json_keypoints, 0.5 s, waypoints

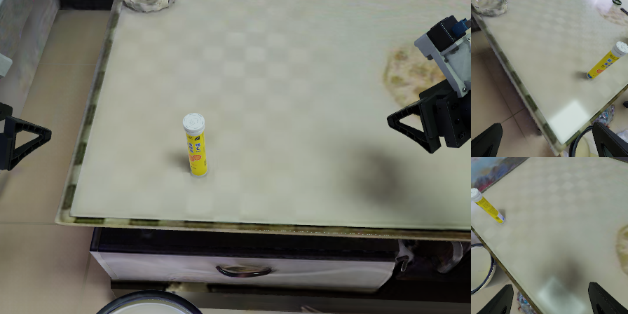R 320 -235 202, 51 57 -65, 67 -73 -12, 76. L 307 315 171, 58 -54 -60, -58 -80 16, 92. Camera -120 0 718, 57 1 -82, 2 -100 0
{"right": {"points": [258.8, -303.5, 280.1, 287.6, -200.0, 208.1, 351.8, -270.6, 196.5]}, "left": {"points": [237.2, 379.7, 243.2, 274.9, 269.7, 179.8, 339.6, 359.6, 161.6]}}

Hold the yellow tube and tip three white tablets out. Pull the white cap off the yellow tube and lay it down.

{"right": {"points": [322.7, -145.3, 210.0, 297.6, -28.7, 162.9, 386.0, -47.0, 157.4]}, "left": {"points": [284.9, 287.0, 155.9, 272.8, 158.4, 126.4, 377.0, 199.3, 118.6]}}
